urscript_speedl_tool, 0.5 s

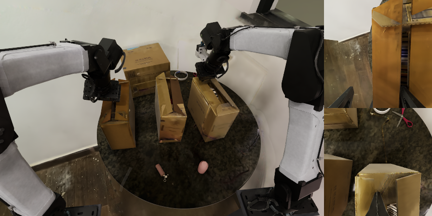R 176 468 560, -10 93 35, 96 0 26, 0. L -213 449 426, -24 92 32, 97 22 9, 70. Camera 678, 0 76 65, 100 0 0

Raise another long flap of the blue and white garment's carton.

speedl(in_tool([0.024, -0.001, -0.040, 0.00, 0.01, -0.01]), a=5) # right
rq_move(255) # right
speedl(in_tool([0.006, -0.053, -0.014, 0.00, 0.00, 0.00]), a=5) # left
rq_move(67) # left
